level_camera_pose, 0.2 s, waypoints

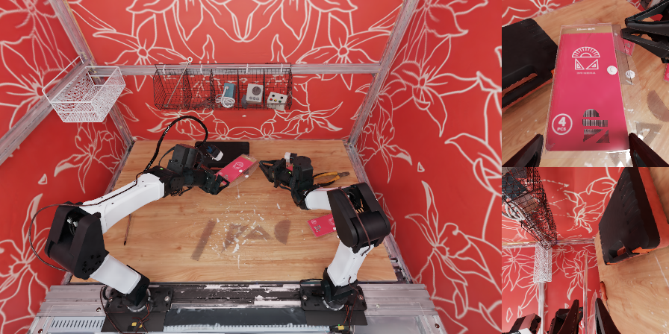R 42 671 614, -73 15 66, 10 99 -10, 17. L -120 669 544, 57 66 50, 74 -14 -66, 80. Camera 848, 0 74 67, 100 0 0
R511668403427515566510599490017 L470667386557566550574486434080

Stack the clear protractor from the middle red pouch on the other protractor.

R510668403427515566510599490014 L470667386557566549574486434039
